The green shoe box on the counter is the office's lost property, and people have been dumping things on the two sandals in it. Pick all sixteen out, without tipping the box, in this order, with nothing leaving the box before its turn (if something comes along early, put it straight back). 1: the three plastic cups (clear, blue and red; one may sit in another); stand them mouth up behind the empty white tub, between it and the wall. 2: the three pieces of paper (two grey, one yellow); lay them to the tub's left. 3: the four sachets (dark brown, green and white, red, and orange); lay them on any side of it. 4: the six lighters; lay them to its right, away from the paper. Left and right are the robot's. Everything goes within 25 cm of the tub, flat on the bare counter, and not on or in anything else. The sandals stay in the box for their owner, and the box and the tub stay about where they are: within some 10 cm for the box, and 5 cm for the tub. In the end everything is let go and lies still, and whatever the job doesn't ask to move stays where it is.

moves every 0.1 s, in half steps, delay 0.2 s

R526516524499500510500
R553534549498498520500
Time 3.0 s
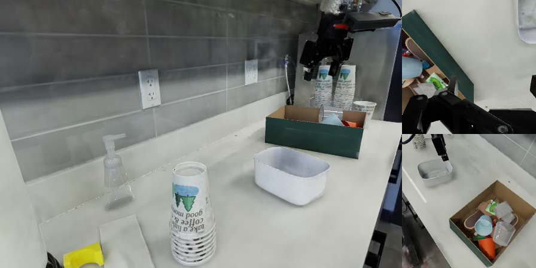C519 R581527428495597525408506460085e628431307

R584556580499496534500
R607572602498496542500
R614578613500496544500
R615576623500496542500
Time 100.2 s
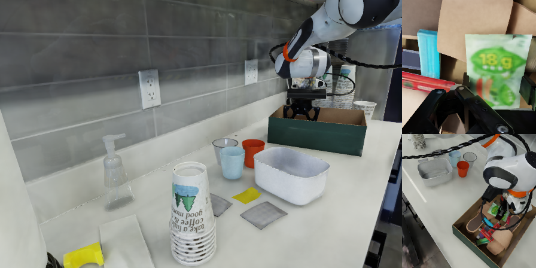C519 R599588499501600498405501533057e598477389

R498412500
R498386496
R497372494
R499386494
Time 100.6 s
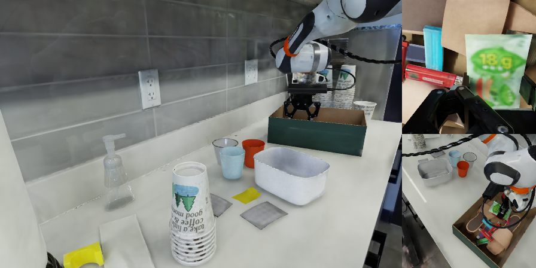C519 R599577500500600499405501531057e598472387

R497404494
R498442496
R498470498
R500490500496504496490
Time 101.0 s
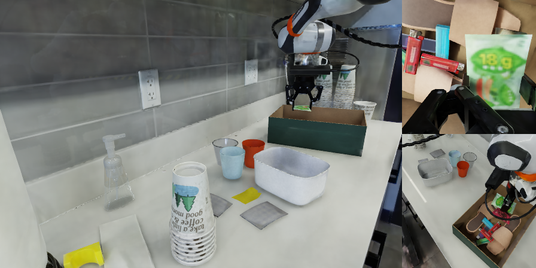C519 R599564499499600499405500531057e599467384

R500496502496504496490
R501496506
R499496510
R499500510
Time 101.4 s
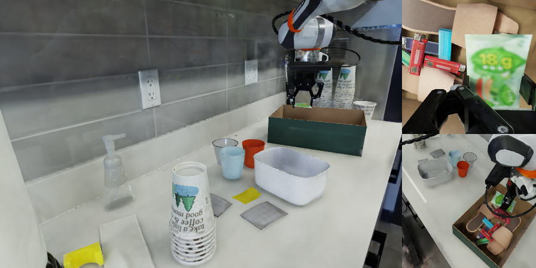C519 R599563498500600497405501532057e599466384

R501504510
R501506508
R500504504
hold
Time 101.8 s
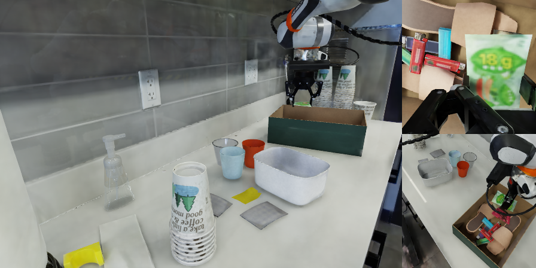C519 R599563499501600497405502532057e599468384

hold
hold
hold
hold
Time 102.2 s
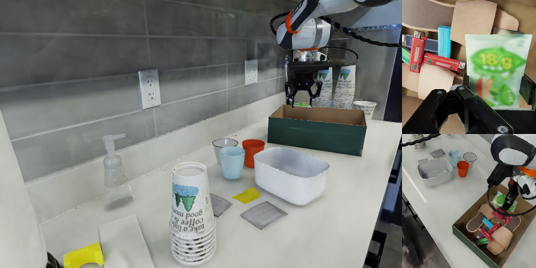C519 R599563500501600497405502532057e598468384

hold
R475500468502514502490
R450502441502526502490
R414504402502540502490
R389502372504550502490
R379502351506558503490
R380502339506562503490
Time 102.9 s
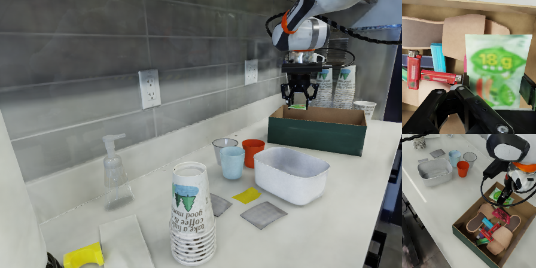C519 R589565492502600497412503548057e594463379

R387506332504558504490
R395512331504552504490
R420552357504542504490
R440592383504536504490
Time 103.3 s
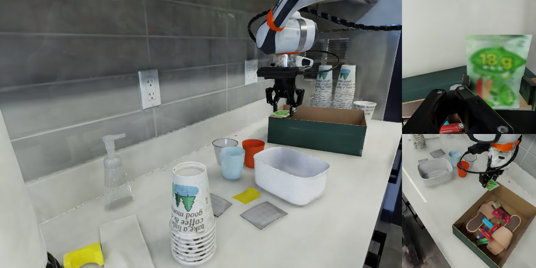C519 R569566472502600498431503572057e587454367

R474622424504526504490
R494636456504518504490
R502622482504512504490
R504604498504508504490
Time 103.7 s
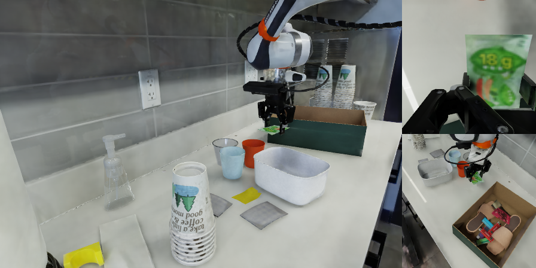C519 R561580458501600498442502581057e583452361

R500578504504504504490
R497556506504502504490
R495530507505500506490
R491514507505498506490e509504511
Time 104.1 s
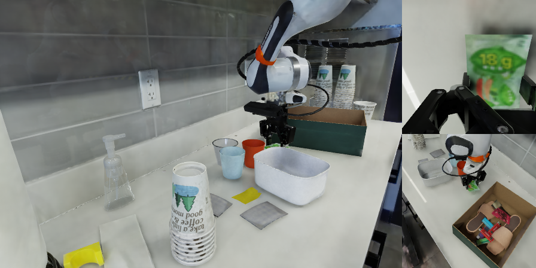C519 R563594457503600498445503583057e579457365

R491506509505498506490
R493502507503498506490
R497502506
R496502504
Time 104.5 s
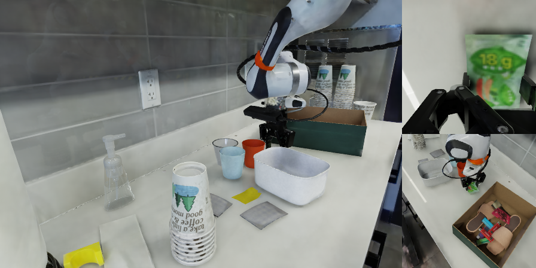C519 R562596457502600499445502584057e579458366

R496502502
R498500500
hold
hold
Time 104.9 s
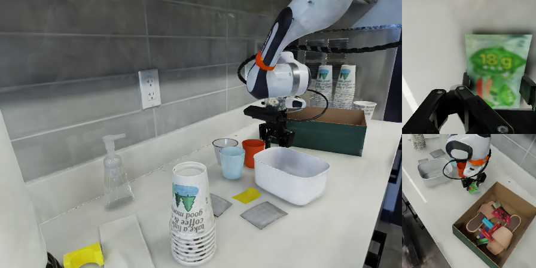C519 R561596458500600500445500583057e580458367

hold
R502498496
R502498496
R502498496
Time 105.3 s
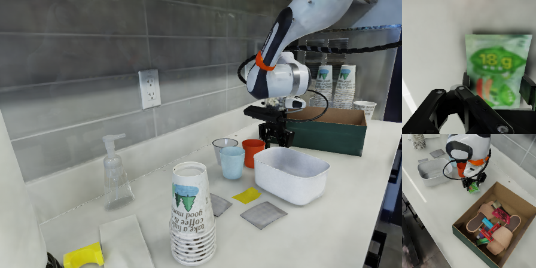C519 R561596458500600500444500583057e580458367

R502498496
R502498496500500500514
R500498498500500500507
R500498498500500500507
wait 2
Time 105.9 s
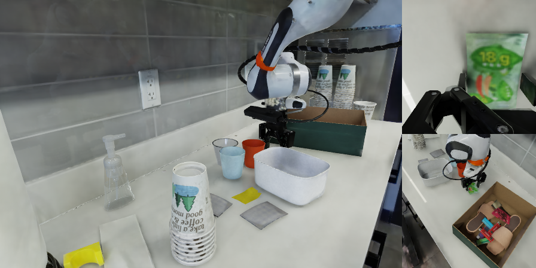C519 R562596458500600500444500583064e580458367

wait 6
R500470500
R500442500
R500394500
R506356495
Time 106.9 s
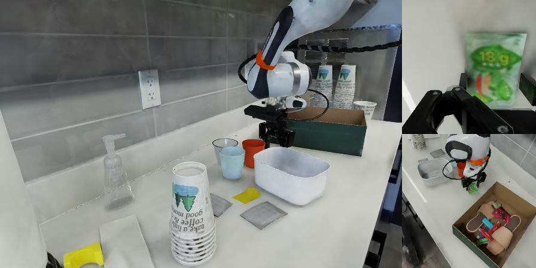C519 R561594458499600501444499583064e581456365

R525336512498496498500
R543334528498492498500
R573366563496482498500
R596402593496470496500
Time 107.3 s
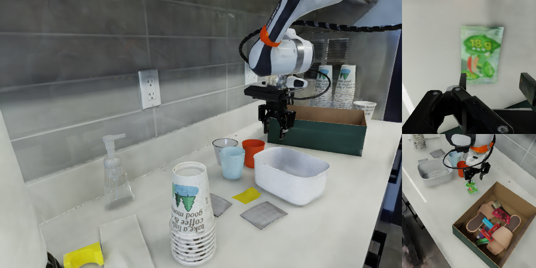C519 R563570462498600502440498580064e587449361

R612444620495466494500
R620474637497464492500
R615500645497460492508
R607520652495454492508
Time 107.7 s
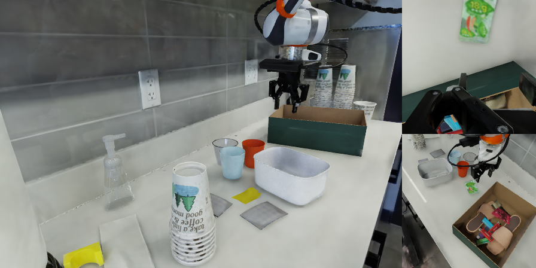C519 R578557474497600502429496571064e593448363

R593532648495456494513
R585538644496458496507
R562538621496466496508
R546536600494472499500
